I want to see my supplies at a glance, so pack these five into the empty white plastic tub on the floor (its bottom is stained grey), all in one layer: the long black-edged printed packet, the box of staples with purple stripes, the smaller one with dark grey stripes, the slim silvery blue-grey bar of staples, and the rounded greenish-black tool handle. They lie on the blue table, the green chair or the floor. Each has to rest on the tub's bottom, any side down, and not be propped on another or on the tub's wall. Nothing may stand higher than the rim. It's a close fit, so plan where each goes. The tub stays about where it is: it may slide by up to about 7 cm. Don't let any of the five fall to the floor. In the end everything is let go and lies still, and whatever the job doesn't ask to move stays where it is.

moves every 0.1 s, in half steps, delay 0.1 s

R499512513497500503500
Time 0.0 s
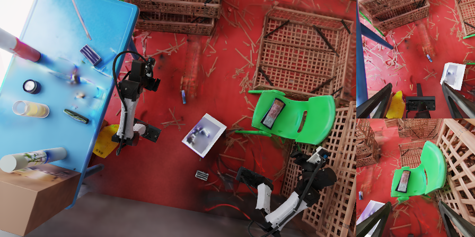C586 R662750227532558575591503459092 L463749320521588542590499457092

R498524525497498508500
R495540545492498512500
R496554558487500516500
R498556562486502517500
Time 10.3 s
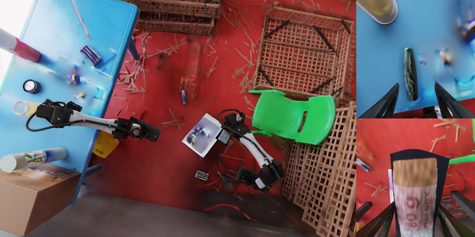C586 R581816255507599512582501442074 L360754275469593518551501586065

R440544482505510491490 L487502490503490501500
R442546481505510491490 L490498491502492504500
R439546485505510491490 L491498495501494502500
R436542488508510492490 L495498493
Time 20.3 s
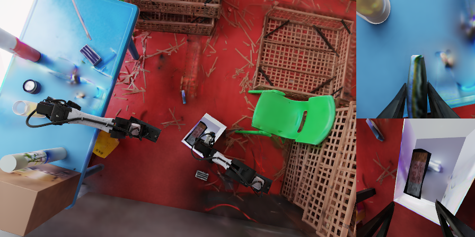C586 R541854231484591538586532459078 L362756279470594517556503583036

R514512411500444480500 L587476537505526507490
R514514416503444481500 L585488536503526503490
R517516417502442480500 L584490538503528503490
R517516417502442480500 L584490540506528504490
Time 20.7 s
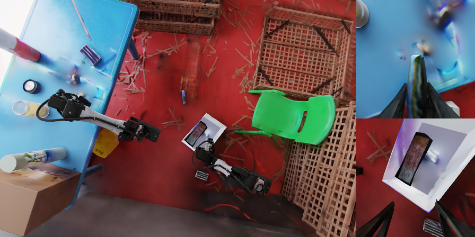C586 R542854217481593533595525483078 L375754285470593522567504574036

R516516419503442481500 L586488537506528504490
R514514420504444483500 L583488536508530503490
R516516421503444481500 L581488537507530501490
R517516423504444483500 L583492536508530499490
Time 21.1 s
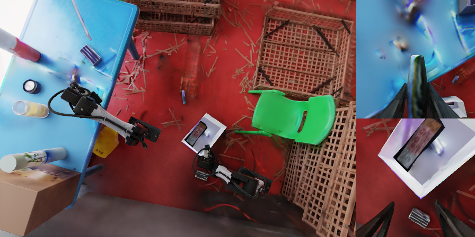C586 R543854205479594528598519511078 L388753292473592529579504561036

R517514423504442483500 L584492538508530499490
R519516422504442483500 L587492535507530497490
R517514423504442483500 L587492535507528495490
R519518422504442485500 L586496533506528493490
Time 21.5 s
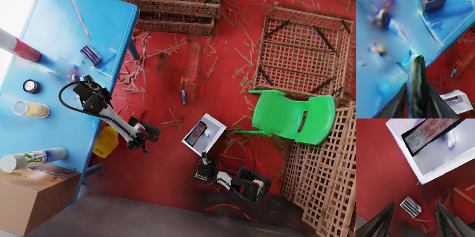C586 R544854193477595523592513537078 L401753300478591535589504545036

R521518422503444486500 L585498531505528491490
R522524419503444486500 L586500529505530491490
R520528420503444486500 L586500529503530492490
R520538420503444488500 L587504526502530490490
